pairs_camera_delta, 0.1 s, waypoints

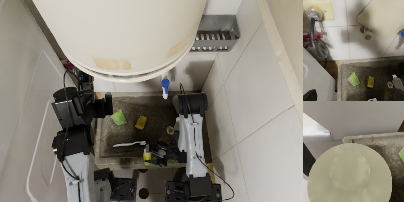R -19 245 967, -91 13 40, 7 -89 44, 60. L -187 -21 697, 4 -50 87, 100 5 -2, 92. Camera 1097, 1 -44 -90

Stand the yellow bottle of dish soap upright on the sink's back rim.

R: position x=+1 y=-59 z=-14 rotation rx=+0.6 ry=+5.5 rz=+8.2 grip=-11 | L: position x=+0 y=+0 z=+0
